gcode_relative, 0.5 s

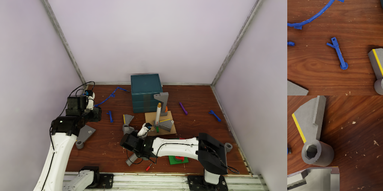R 222 96 109, 69 24 -68, -34 -72 -60, 6. L 280 304 271, 70 0 -71, 0 -100 0, 61. Camera -110 35 874, 64 1 -77, 2 -100 0

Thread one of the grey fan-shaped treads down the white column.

T1 G91 G1 X5.3 Y-46.1 Z32.6 A18.1 B-6.7 C-8.2 S0.0
T2 G91 G1 X-0.4 Y0.1 Z-0.3 A0.0 B0.1 C0.0 S61.7
